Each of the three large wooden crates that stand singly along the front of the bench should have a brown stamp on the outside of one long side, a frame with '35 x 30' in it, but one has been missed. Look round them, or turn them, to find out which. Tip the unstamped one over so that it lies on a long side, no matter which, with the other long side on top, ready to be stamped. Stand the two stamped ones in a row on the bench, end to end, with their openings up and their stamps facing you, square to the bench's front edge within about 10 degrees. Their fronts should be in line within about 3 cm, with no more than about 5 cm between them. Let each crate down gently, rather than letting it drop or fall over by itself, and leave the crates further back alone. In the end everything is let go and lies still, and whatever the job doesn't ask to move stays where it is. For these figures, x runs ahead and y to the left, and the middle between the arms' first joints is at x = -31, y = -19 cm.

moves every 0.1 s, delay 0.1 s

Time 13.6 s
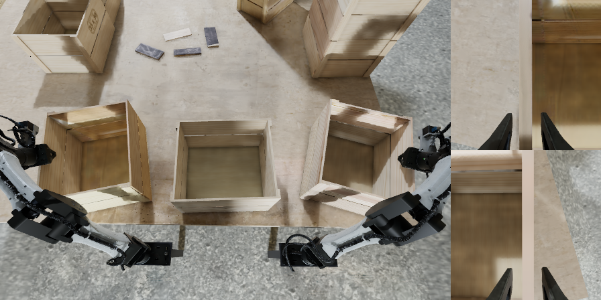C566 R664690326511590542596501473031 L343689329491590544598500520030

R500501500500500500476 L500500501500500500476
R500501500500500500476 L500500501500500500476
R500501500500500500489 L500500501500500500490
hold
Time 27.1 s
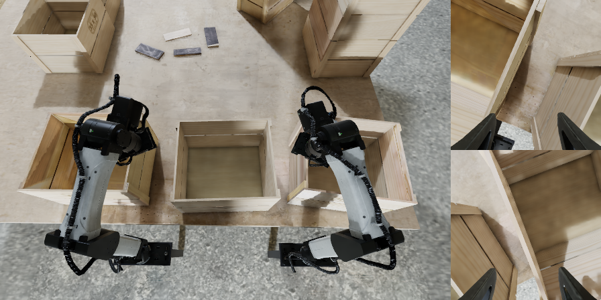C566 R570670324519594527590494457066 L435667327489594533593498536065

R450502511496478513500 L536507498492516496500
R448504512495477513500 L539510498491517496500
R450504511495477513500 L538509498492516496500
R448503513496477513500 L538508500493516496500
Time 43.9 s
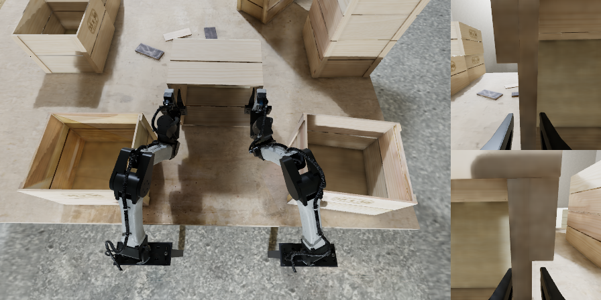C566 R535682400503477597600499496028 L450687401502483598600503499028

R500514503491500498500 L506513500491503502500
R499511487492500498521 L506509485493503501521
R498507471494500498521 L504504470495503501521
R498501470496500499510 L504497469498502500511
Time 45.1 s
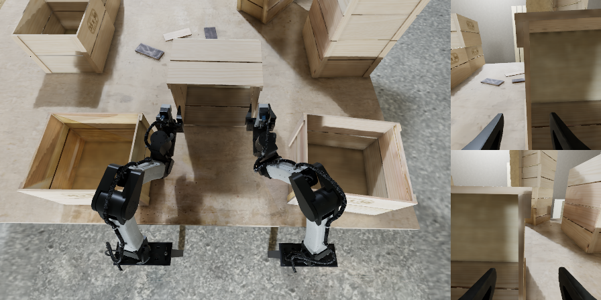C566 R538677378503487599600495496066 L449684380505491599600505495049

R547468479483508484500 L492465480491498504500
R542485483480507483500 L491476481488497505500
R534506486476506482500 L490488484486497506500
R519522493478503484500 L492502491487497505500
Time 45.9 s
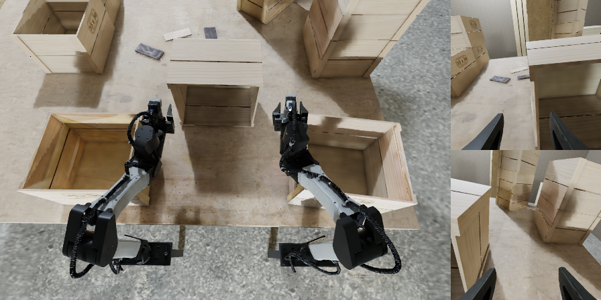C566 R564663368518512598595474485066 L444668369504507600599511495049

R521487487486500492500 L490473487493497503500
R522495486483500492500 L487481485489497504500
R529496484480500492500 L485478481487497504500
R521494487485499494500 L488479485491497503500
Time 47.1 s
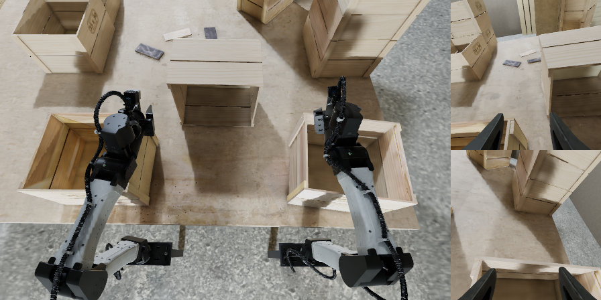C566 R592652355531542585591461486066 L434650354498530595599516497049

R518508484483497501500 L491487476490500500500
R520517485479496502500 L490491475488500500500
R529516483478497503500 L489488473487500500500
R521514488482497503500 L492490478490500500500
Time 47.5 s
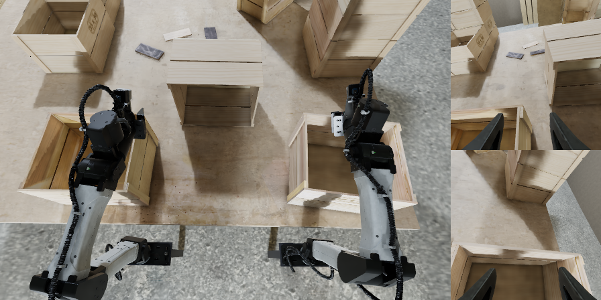C566 R603649350534551579591460487066 L430645348496538592599516498049

R517519488481496505500 L493494477489500499500
R520522487480496506500 L491497475488500499500
R528521485479497508500 L489494472488500498500
R520520487483497506500 L492496478490500499500
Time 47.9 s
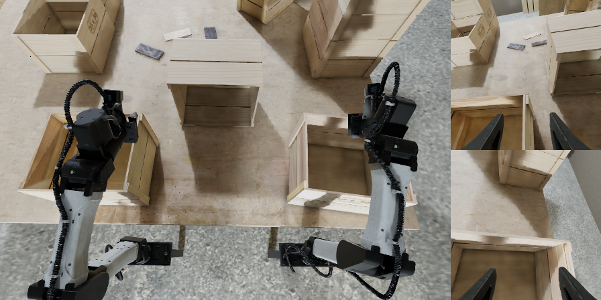C566 R614649345535562570592462488066 L427642342495546589599515497049

R517521487483496508500 L494500477489501498500
R518523486483495510500 L493503476488501498500
R526522485483496511500 L490502473487500497500
R519522488485496510500 L494502479489501498500
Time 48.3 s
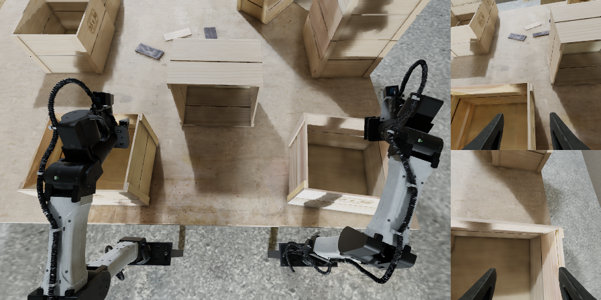C566 R627651340534572560594467487066 L422640335495555584599513498049

R514526488485495511500 L495506479489501498500
R516527487486495513500 L495511478487501497500
R523527485486496515500 L491511476486501497500
R518525488488497513500 L495507481489501497500
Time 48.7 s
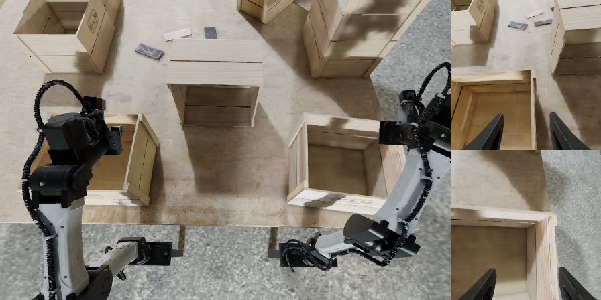C566 R636655336529579553595473488066 L420641329495561579599511498049

R514528489488496514500 L496511481489502497500
R513530488489496515500 L496516481488502496500
R518530487490496516500 L493517479487501496500
R515529488491497515500 L496512482490502496500
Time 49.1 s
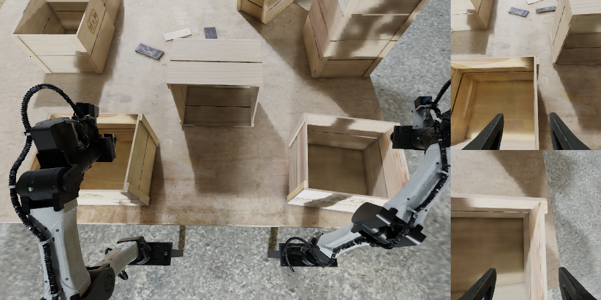C566 R646659332524585547597480486066 L416644323495568573600507499049

R507529491492496514500 L499512484491503497500
R501528494493495513500 L500511486493503497500
R500525495494495513500 L501511487494503497500
R501524497495496512500 L501511487494502497500
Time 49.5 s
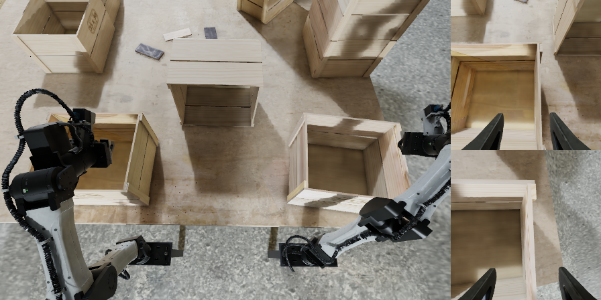C566 R652665328519589542598487485066 L414647320497573568600505499049

R501523497496496511500 L502511487494502497500
R498522498496496510500 L503511488495502498500
R496520499496496510500 L503510489495502498500
R497521499496496510500 L503510489495502498500
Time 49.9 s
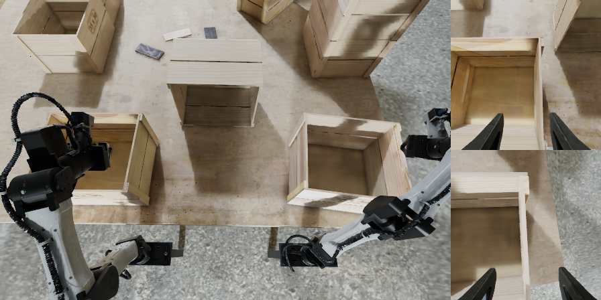C566 R656667326516590540598490484066 L413649318498575566600503499049

R497522499496496510500 L502509490495502498500
R498520499496496510500 L502509490495502498500
R495518500497496509500 L503508491496502498500
R493516501497496509500 L504507492496502498500
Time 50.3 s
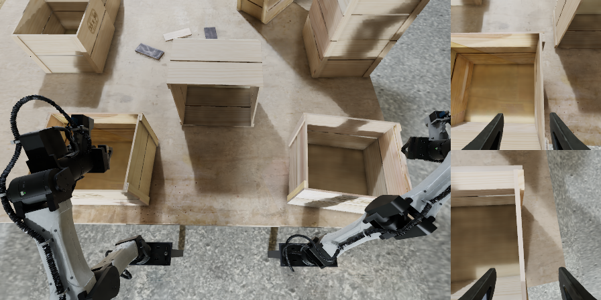C566 R658670325514591539598492483066 L412650316498576565600503499049

R491515501497495509500 L505506493497502498500
R491515501497495509500 L504505494497501498500
R491515501497496508500 L504505494497501498500
R491515501497496508500 L504504494497501498500
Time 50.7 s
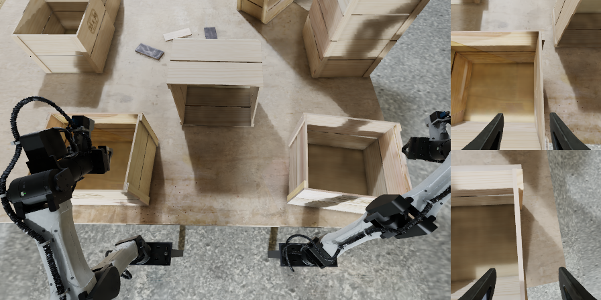C566 R658670326513591539598493484066 L412651316499576565600502499049

R492512501497496507500 L503504495497501498500
R494509501498497505500 L502502496
R496504500499498503500 L502501498
R497499499
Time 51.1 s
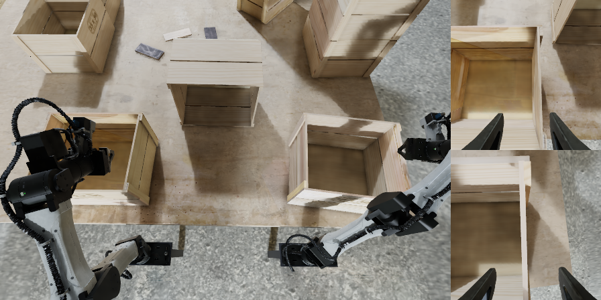C566 R657674326506593537599499487066 L413652315501578563600501498049

R498498499
R500497500
R500498500 L500498501
R500497500 L500498501
R500498500 L500498501
R501498500
R501498500
R500498500
R501498500
R500498500
hold
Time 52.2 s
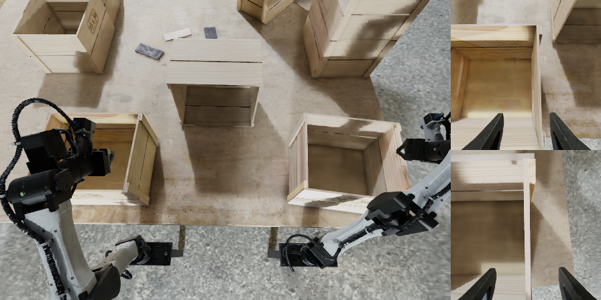C566 R656674326505593537599500487066 L413652314501578562600500498049

hold
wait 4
R501513499499500501500
R501524499498500502500
R502524501
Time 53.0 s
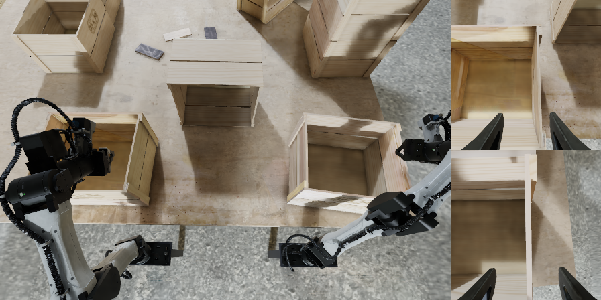C566 R655677325503594535599502487066 L413652314501578563600501498049

R507518505502500498464
R509512506504500495465
R508510505504500495482
R508508506505500494500
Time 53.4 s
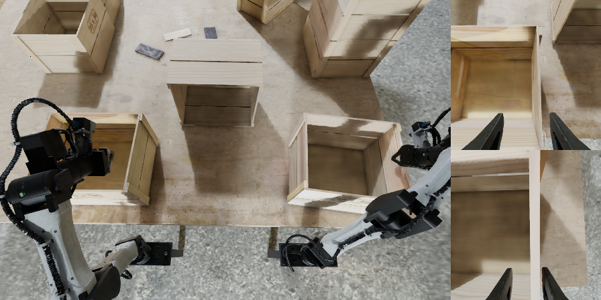C566 R654686324498595532599506487031 L413652314501578563600501498049

R508506506505500494500
R508505506504500495500
R508503506504500495500
R507503505504500496500
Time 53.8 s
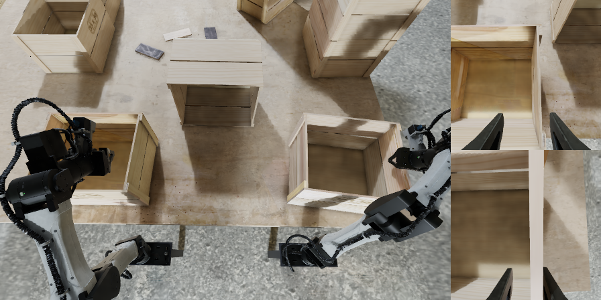C566 R654690325500595533599505487031 L413652314501578563600501498049

R506505504503500496500
R506503504503500496500
R506500504503500496500
R505497504503500496500
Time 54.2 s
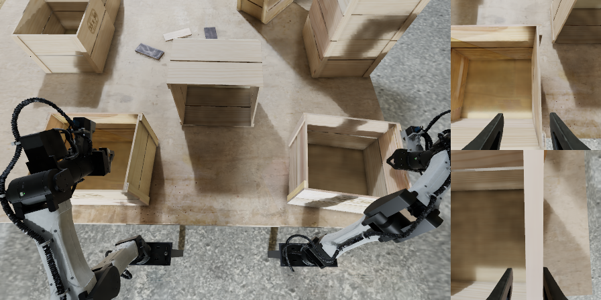C566 R655693325500594533599504487031 L413652314501578563600501498049

R505495503503500496500
R504495503503500497500
R504495502502500497500
R504496502502500497500
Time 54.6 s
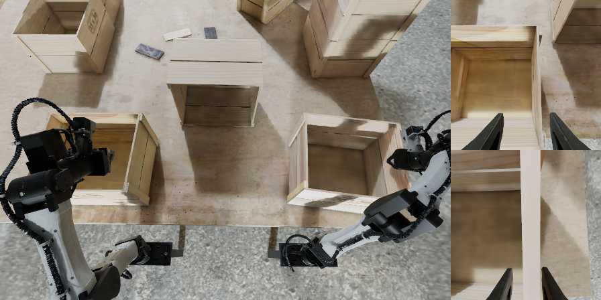C566 R655693325501594533599504487031 L413652314501578563600501498049

R503496502502500497500
R502497501
R502499501
hold
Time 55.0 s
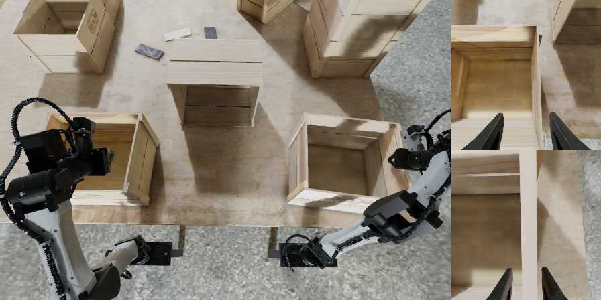C566 R656691326503593535599502487031 L413652314501578563600501498049

hold
R500502499
R500502499
R500502499
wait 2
R500501500499500501476
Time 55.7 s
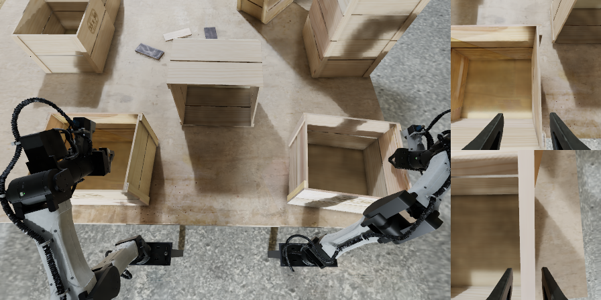C566 R656691326503593536599501487031 L413652314501578563600501498049

R500501500500500500476
R500501500500500500490
hold
hold
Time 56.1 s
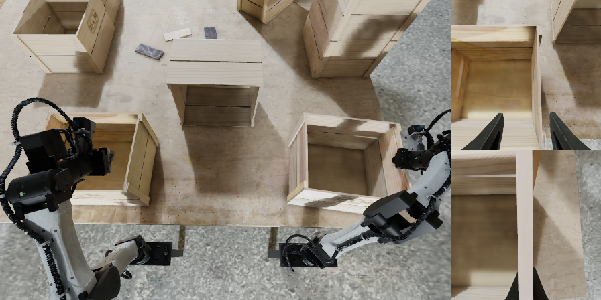C566 R656691326504593536599501488007 L413652314501578563600501498049

hold
R492491503504501506493
R485481507508501511493
R476465509512502516494
R469449512516502521494
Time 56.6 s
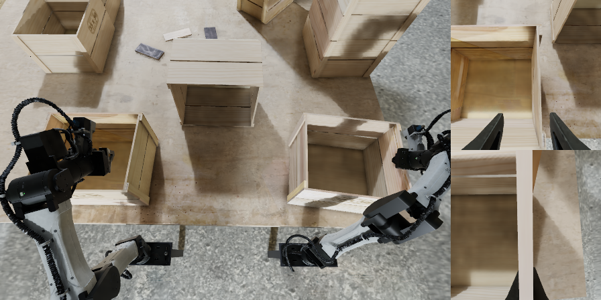C566 R656691326503593535599501488007 L413652314501578563600501498049

R459446513517502521494
R449450515518502521493
R431455515517500524493
R432458513516500525493
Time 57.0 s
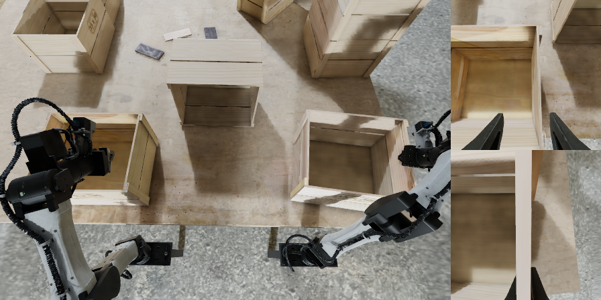C566 R657685326505593537599500487008 L413652314501578563600501498049

R435457512517501524493
R443455509517501523493
R436449509518502523493
R439449509518502522493
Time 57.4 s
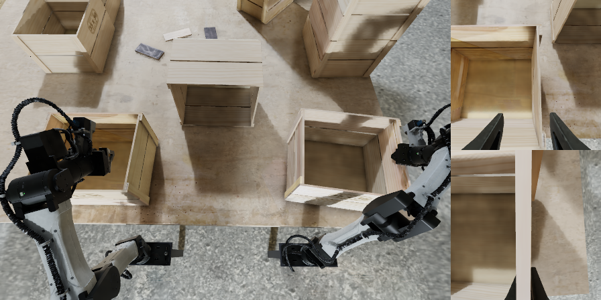C566 R652686327501594535599503488008 L413652314501578563600501498049

R441449509519502521493
R444452508518502522493
R442454508518502523493
R430455510518501523493
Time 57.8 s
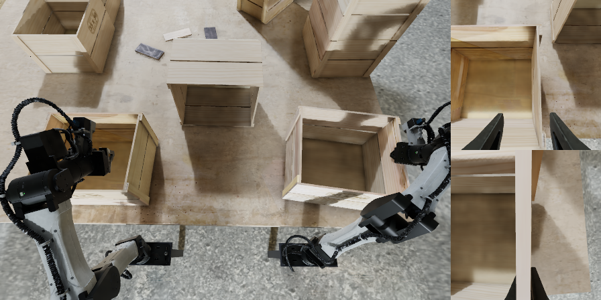C566 R650683327501593537599503488008 L413652314501578563600501498049

R431455511518500523493
R436454512518500522493
R432452513519500521493
R440455511519501521493
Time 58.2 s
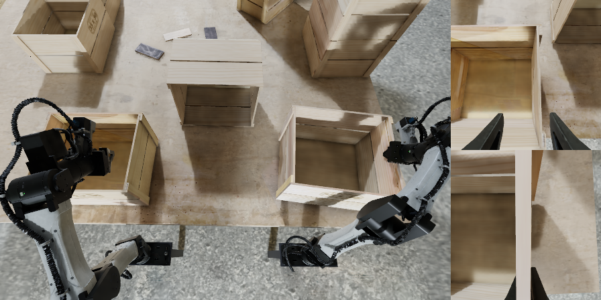C566 R643682328499593536599505490008 L413652314501578563600501498049

R431454511519501521493
R437454512519501521493
R430456513519501521493
R439458513518501520493
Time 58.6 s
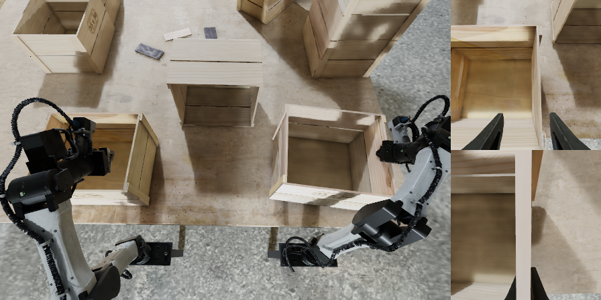C566 R635681328498593537599506490008 L413652314501578563600501498049

R433459513518501520493
R443458513518501519493
R436459513518501519493
R445458512518501519493
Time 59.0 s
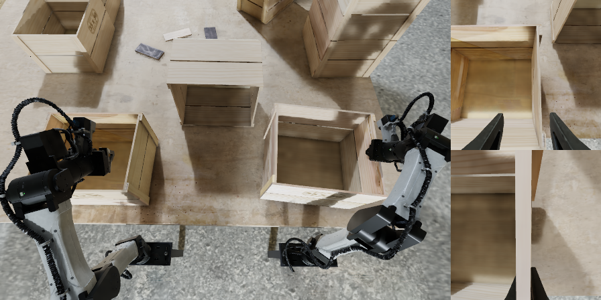C566 R626681329496593538599508492008 L413652314501578563600501498049

R437458513518501519493
R431457515519500519493
R437458513518501520493
R434457514519500520493
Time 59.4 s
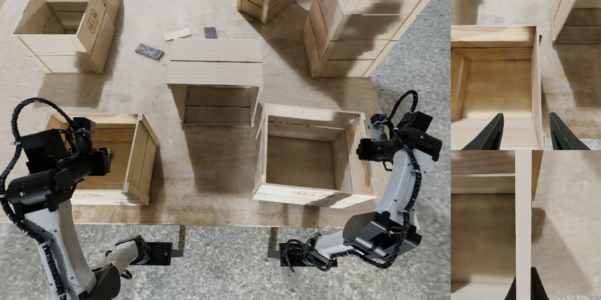C566 R617680330496593537600507493008 L413652314501578563600501498049

R446457513519501520493
R441457514519502520493
R435455517520501520493
R441455517520501520493
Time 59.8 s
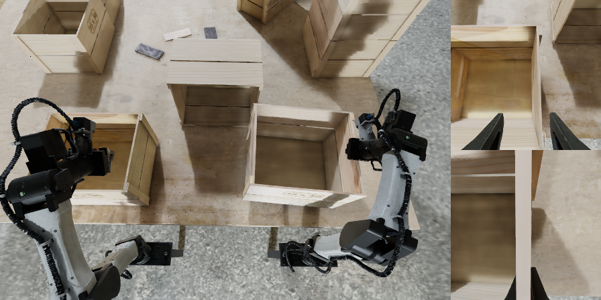C566 R608680330495593537600508494008 L413652314501578563600501498049

R437452517521500521493
R449452516521500521493
R443451517521501521493
R436450520522500521493
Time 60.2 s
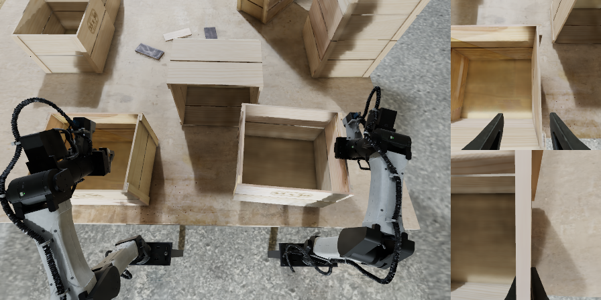C566 R599680331494593537600508495008 L413652314501578563600501498049

R442450519522500521493
R437449520523499522493
R449448519523500522493
R459448518523501522493
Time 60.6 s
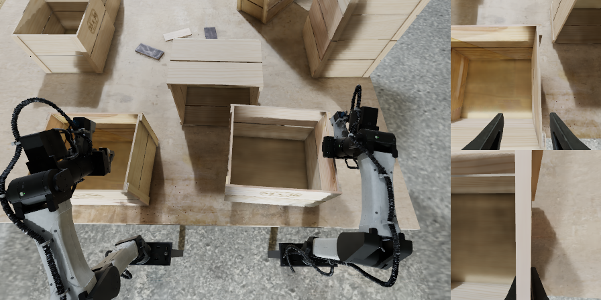C566 R589680332494593536600508496008 L413652314501578563600501498049

R451445521524500522493
R454445521524500522493
R457445520524500522493
R447443521525499524493
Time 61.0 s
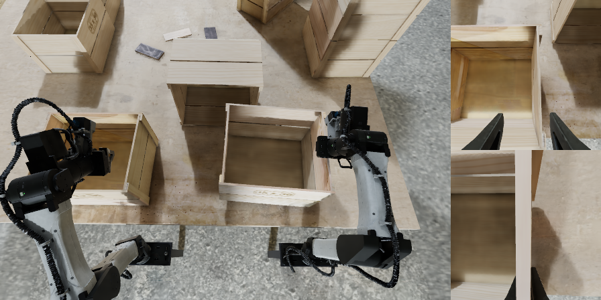C566 R585680332495593536600507495008 L413652314501578563600501498049

R451443521525499523493
R454443521525499523493
R446441522526498525493
R451441522526499524493
